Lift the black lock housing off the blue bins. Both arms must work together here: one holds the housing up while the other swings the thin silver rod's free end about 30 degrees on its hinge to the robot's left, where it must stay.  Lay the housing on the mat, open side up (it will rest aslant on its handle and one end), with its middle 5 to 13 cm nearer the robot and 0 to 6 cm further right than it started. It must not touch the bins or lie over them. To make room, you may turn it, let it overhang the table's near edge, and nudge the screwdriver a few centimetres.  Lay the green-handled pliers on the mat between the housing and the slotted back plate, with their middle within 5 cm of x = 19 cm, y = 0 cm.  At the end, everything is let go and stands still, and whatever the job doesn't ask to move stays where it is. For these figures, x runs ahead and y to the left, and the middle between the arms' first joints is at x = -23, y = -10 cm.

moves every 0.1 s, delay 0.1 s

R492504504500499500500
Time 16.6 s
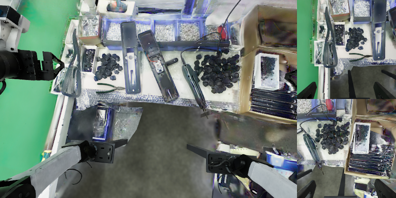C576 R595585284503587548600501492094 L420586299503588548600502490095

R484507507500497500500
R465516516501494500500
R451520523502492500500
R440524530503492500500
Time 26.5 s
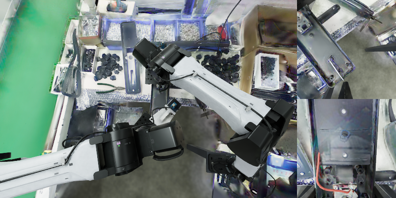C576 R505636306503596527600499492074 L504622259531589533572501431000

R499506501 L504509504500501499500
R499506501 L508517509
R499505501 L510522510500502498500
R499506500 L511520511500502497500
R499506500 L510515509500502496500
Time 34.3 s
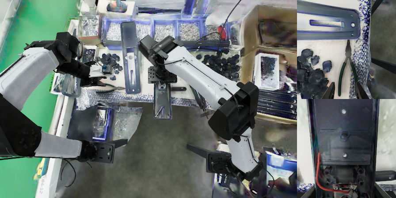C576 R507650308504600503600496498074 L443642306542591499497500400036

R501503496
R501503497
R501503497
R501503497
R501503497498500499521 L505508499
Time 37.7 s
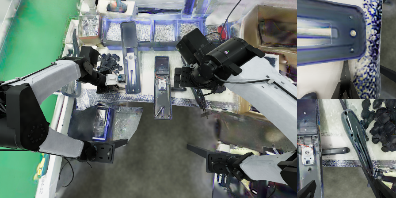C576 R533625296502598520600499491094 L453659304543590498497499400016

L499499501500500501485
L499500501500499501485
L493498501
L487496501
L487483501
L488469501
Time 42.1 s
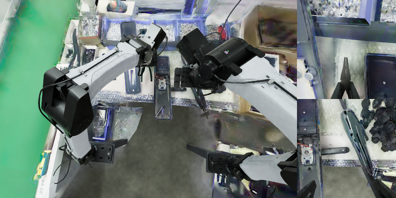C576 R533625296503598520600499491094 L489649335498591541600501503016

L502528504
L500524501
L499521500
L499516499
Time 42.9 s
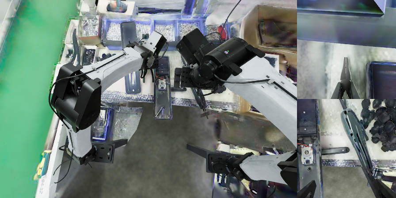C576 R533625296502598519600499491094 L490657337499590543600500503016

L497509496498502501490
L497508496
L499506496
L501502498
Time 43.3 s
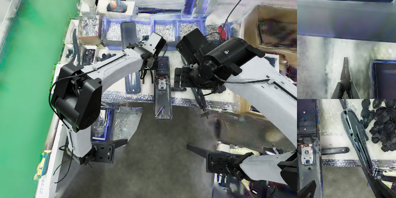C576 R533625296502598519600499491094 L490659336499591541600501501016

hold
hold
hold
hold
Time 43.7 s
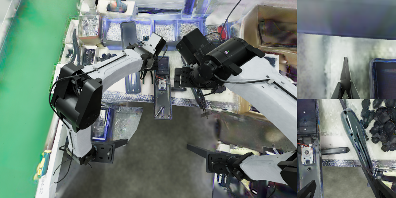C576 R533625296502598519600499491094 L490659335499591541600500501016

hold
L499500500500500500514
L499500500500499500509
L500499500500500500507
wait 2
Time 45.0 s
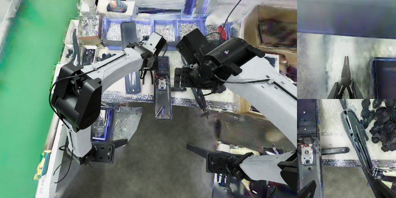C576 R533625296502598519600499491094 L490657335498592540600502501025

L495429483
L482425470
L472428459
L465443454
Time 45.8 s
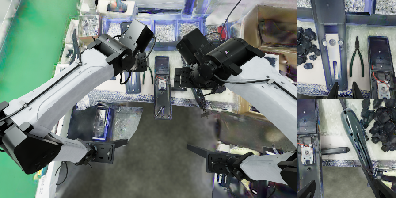C576 R533625296502598519600499491094 L478626318500591542600500500025

L492494491
L495494495
L496494496
L496493496
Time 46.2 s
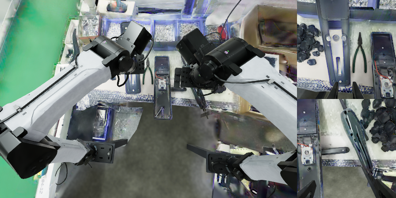C576 R533625296502598519600499491094 L477626317499591541600501500025

L496494496
L496494497
L497495498
L498497499
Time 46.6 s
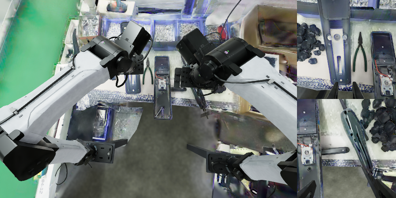C576 R533625296502598519600499491094 L476625316500591541600500500025

hold
hold
hold
hold
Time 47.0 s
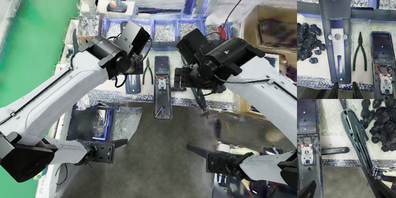C576 R533625296502598519600499491094 L476625316499591541600500501025

hold
hold
hold
hold
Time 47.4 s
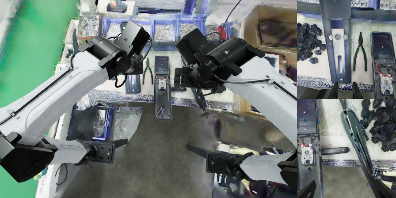C576 R533625296502598519600499491094 L476625316499591541600501501025

hold
hold
hold
hold
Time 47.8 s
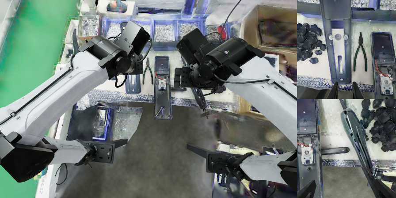C576 R533625296502598519600499491094 L476625316499591541600501501025

hold
hold
hold
hold
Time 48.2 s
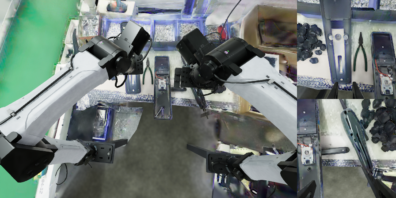C576 R533625296502598519600499491094 L476625316499591541600501501025

done
